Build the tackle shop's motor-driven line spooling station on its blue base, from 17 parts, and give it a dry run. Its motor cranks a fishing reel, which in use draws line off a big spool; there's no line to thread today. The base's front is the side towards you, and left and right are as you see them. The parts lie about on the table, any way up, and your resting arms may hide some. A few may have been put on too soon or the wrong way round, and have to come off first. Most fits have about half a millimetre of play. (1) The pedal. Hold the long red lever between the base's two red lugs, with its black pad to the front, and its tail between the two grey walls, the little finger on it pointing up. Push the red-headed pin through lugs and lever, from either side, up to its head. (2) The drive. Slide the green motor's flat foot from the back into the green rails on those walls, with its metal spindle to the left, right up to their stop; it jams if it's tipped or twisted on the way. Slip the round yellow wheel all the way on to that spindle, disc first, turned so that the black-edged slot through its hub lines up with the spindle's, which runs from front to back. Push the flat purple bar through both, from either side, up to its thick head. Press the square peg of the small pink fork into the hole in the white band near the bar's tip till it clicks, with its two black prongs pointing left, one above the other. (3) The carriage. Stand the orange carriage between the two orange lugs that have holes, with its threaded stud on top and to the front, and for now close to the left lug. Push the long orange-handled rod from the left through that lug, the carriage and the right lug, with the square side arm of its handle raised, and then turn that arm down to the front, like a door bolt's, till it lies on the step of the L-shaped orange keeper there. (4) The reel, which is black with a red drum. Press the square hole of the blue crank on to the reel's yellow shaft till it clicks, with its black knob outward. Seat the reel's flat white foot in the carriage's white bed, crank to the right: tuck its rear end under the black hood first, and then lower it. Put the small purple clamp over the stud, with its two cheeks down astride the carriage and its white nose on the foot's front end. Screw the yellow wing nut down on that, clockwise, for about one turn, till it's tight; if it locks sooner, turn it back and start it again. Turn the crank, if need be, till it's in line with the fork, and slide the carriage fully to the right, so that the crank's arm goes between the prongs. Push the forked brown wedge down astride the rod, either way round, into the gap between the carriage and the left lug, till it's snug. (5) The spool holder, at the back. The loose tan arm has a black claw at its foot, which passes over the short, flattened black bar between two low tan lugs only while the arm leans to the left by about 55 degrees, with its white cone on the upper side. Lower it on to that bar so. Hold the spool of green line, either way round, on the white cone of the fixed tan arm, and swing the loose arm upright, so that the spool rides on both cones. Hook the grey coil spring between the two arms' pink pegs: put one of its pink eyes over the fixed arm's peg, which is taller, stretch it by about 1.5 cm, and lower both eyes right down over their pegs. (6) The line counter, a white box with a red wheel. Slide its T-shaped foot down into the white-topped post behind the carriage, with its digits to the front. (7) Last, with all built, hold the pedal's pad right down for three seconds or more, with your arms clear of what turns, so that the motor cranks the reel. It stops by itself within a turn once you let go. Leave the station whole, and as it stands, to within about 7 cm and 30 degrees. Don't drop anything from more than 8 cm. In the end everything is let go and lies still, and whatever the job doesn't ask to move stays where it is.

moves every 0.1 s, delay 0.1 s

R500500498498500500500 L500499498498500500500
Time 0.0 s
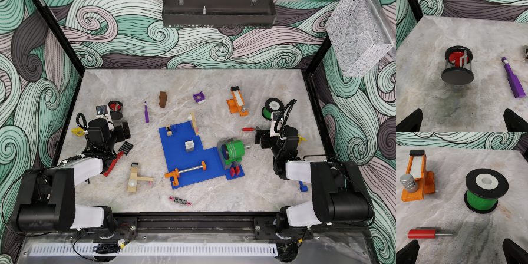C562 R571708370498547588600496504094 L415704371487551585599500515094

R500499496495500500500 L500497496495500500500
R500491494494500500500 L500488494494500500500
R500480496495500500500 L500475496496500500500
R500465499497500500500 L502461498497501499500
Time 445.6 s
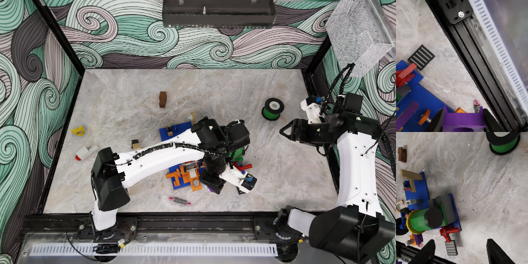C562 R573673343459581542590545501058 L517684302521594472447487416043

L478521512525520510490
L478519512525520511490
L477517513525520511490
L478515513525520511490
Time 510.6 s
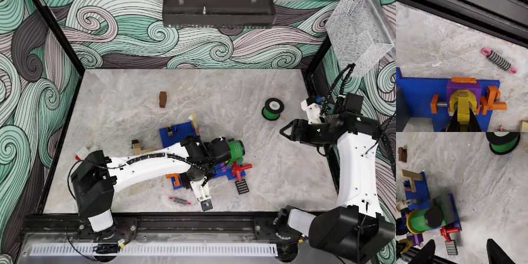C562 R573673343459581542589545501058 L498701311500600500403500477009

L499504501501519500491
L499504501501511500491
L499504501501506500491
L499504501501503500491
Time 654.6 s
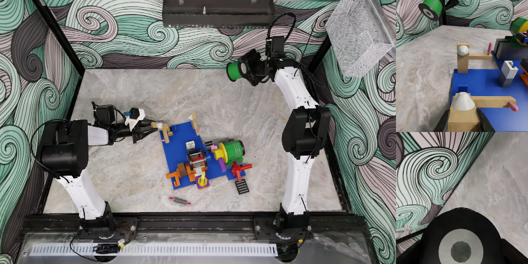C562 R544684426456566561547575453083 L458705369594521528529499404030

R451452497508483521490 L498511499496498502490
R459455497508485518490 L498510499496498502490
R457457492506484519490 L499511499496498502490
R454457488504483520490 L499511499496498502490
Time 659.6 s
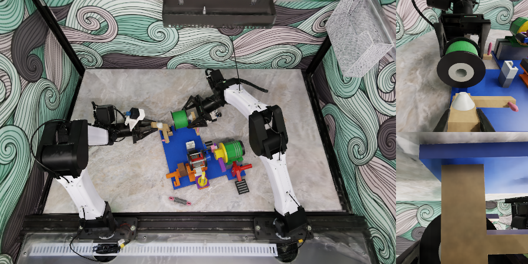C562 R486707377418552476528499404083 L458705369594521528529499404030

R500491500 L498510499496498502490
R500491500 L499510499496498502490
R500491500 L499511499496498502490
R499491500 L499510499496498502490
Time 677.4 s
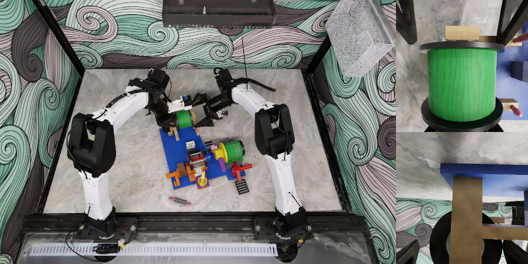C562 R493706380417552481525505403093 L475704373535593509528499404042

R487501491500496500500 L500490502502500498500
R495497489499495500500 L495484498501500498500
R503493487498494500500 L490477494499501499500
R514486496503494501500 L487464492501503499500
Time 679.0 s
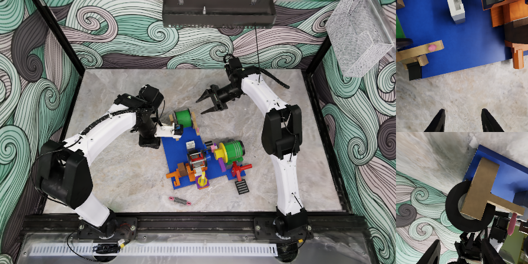C562 R500693382418555485541539418046 L461699345513599504501504400042

R485498493517488502500 L486504463505514505500
R485497493518488502500 L488505464505513504500
R484494493519488503500 L497507465505512501500
R483492493520488503500 L506510467506511498500
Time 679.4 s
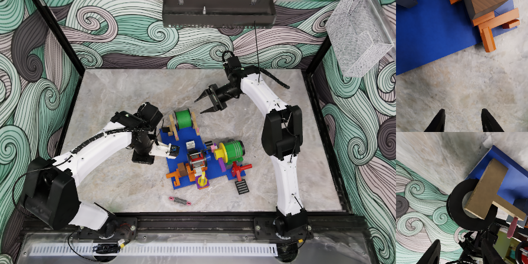C562 R498691382418556487548553430046 L456703330506600503486504401042

R484493494519489503500 L511511470506509496500
R484495494517489503500 L518508474504506493500
R485497495516490503500 L524504479501501490500
R485497495515490503500 L530502480499499487500
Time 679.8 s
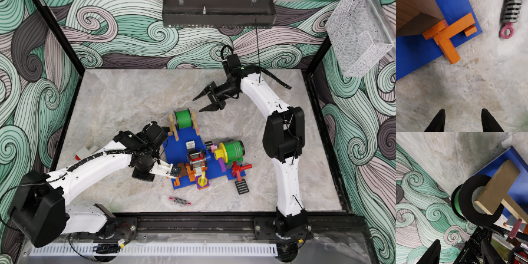C562 R497687381418557489552564443046 L460708319507600504476505403042

R485497494515491502500 L533503478497498485500
R484494494517489503500 L535502472495499485500
R483492494520488503500 L537501468494499484500
R484492494519489503500 L533499472494499485500
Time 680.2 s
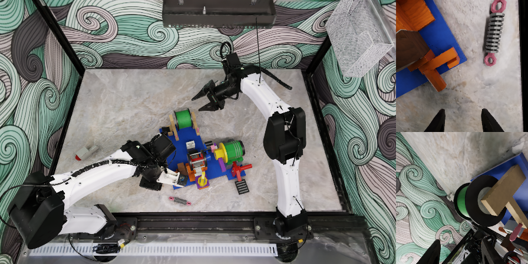C562 R496685381418557491555571456046 L468711311514599500475503403042

R484491494521488503500 L527500471494501487500
R483490494523487503500 L523500470494503490500
R482488495526485503500 L517498478496503491500
R481488494527485503500 L513495487497501492500
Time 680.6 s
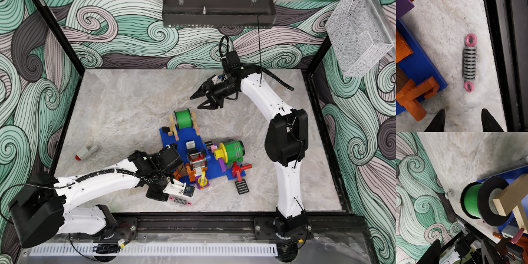C562 R495681380418557494557579476046 L474714302519598494471499404042

R482488494528485503500 L508493495498499493500
R482487494528485503500 L506493498499499493500
R482486495529485503500 L506493497499500494500
R482486495529484503500 L505493497499500494500
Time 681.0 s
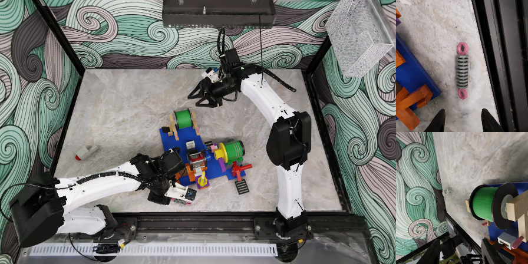C562 R493677379418557497557582498046 L475713302520598493472499404042

R482487494529484503500 L505494498499500495500
R482487494529485503500 L503497499499500497500
R482486493529485503500
R482485494529485503500
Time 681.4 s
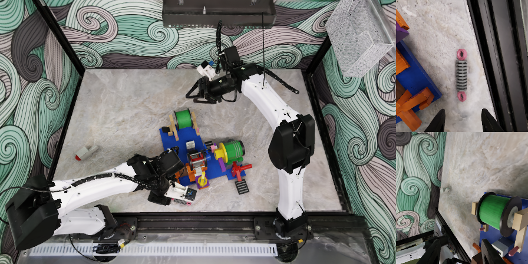C562 R491672378417556501554579529046 L477712301525596492472500404042

R483484493530484503500
R485485491530484503500
R488488487529483503500
R490488485529483503500
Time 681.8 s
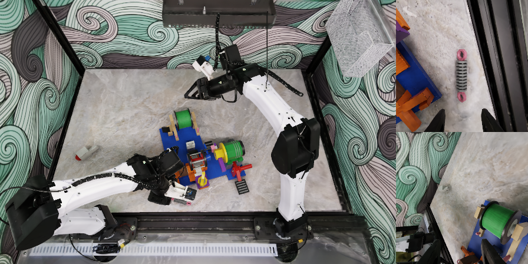C562 R490667376416555504549571551046 L477712301525596492472499404042

R493490483529482503500
R496491482529482503500
R498492479529481503500
R500493478528481504500
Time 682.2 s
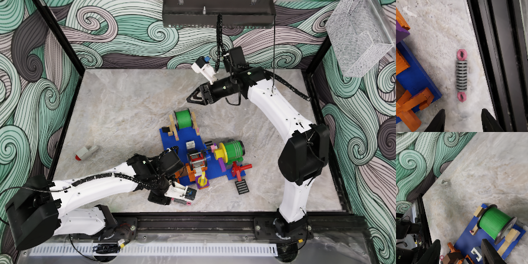C562 R493664370416553506539553576046 L477712301525596492472499404042

R500494476527481504500
R500494475527480505500
R501495475527480505500
R502496475527480505500
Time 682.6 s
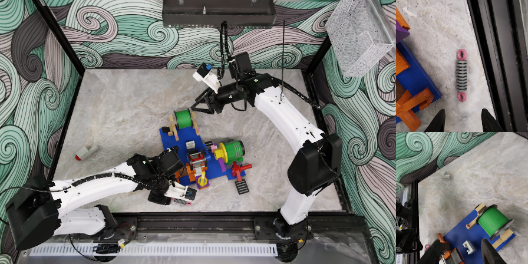C562 R496662363415552505525533591046 L476712301525596492473499404042

R502497475526481505500
R502498475526481506500
R502500475526481506500
R502501475526481506500
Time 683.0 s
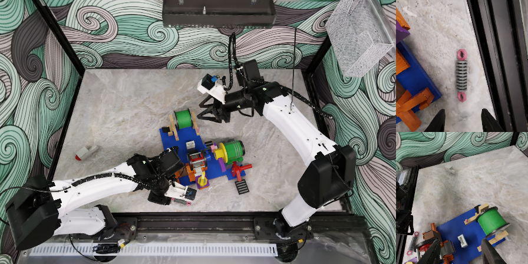C562 R500662356414551504512513598046 L476712301525596492473499404042

R502502474526481506500
R502502474525481506500
R502503474525481506500
R502505474525481506500
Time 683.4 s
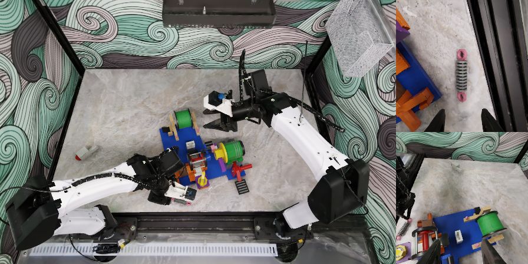C562 R504662348412548503498489599046 L476712301525596492473499404042

R503507473525482505500
R503508472525482505500
R503508473525482506500
R502508473525482506500
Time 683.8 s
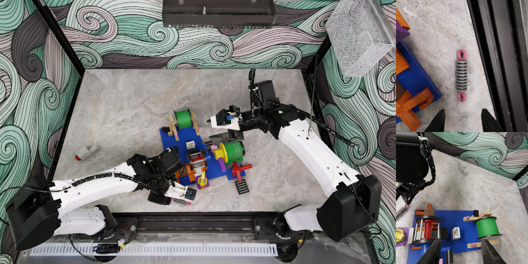C562 R508663340411546502484464592046 L476712301525596492473499404042

R502510474523483506500
R501511475521484506500
R499509482516487505500
R498508485513488505500
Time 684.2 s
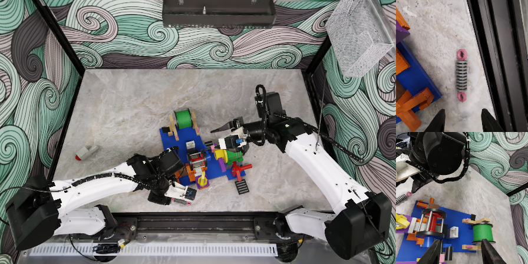C562 R511665332410544501474444578046 L476712301525596492473499404042

R498508487511490505500
R498509486509490504500
R497508487506491504500
R496507489504492504500
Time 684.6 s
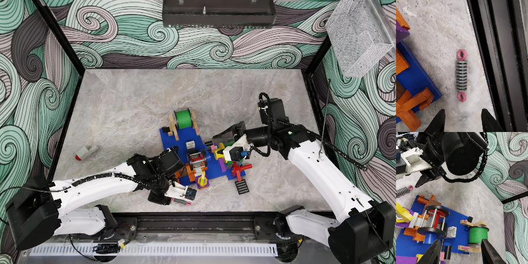C562 R512666329409543501469432567046 L476712301525596492473499404042

R497510488501494503500
R497511488500494503500
R497509489500495503500
R496507492500495503500
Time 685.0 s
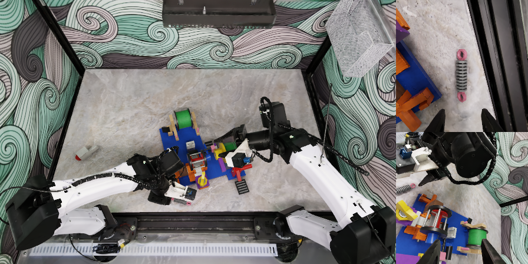C562 R513668326409542501468430563046 L476712301525596492473499404042

R495506494498496503500
R494505496498496503500
R494506496497496503500
R494506496497496503500
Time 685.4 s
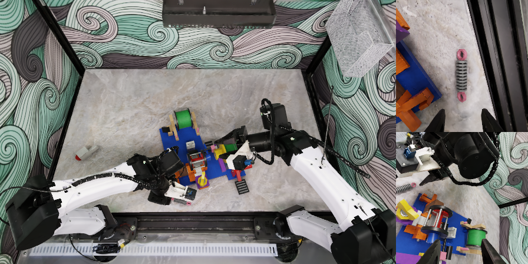C562 R514668326409542501467429562046 L476712301525596492473499404042

R494506496496496503500
R495506497496497502500
R496504498497498502500
R497503499
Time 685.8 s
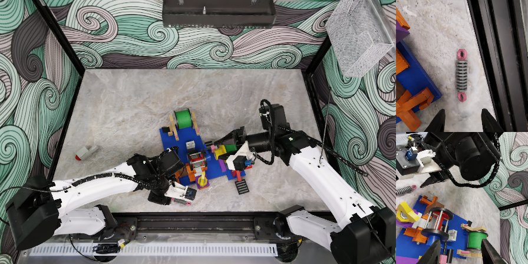C562 R513669325408540498468429562046 L476712301525596492473499404042

R498501499
hold
hold
hold
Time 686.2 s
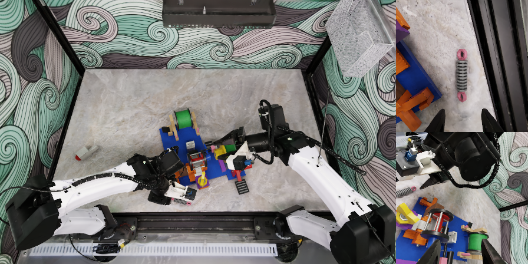C562 R513669325408539498468429563046 L476712301525596492473500404042

hold
hold
L505505502502500499500
L510510503503500499500
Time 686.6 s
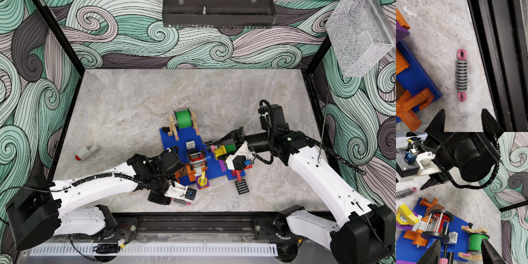C562 R512669325408539497468429563046 L477712301525596492473500404042

L511516502503500499500
L509519500
L507513499
L506512499
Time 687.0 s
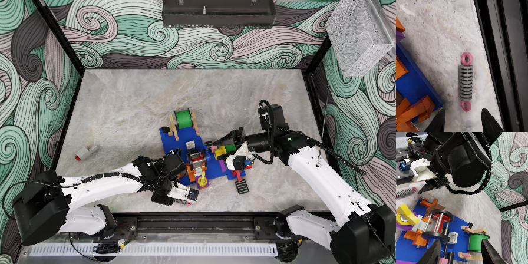C562 R512669325408539497468429563046 L478717302525597494473501404042

L507511499
L505511497
L503510497500500500500
L503508497
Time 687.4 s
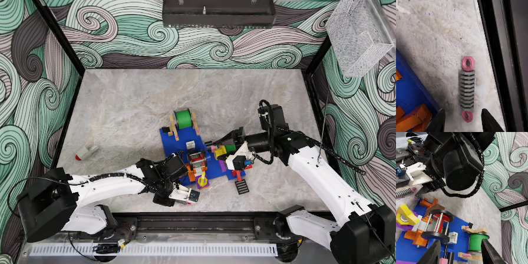C562 R512669325408539497468429563046 L479720302525597495473502404042

L503509497499500500500
L502509496
L501508496499500501500
L501507495
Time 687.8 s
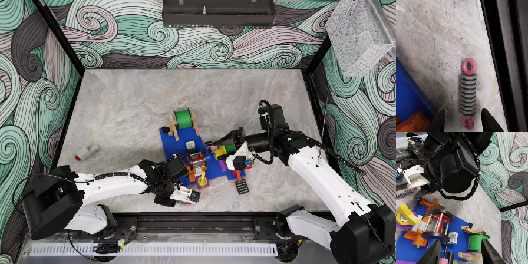C562 R512669325408539497468429563046 L479722302525597494473501404042

L500506495
L500505495
L500503496
L501502496
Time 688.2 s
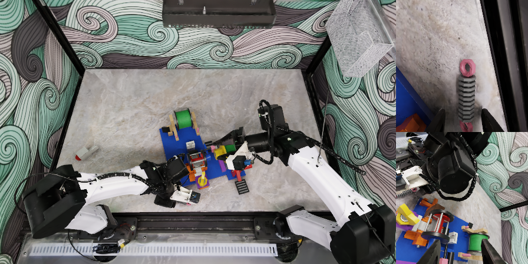C562 R512669325408539497468429563046 L479724301524597494473501404042

L501502497
L500502497
L500502497
L499501498
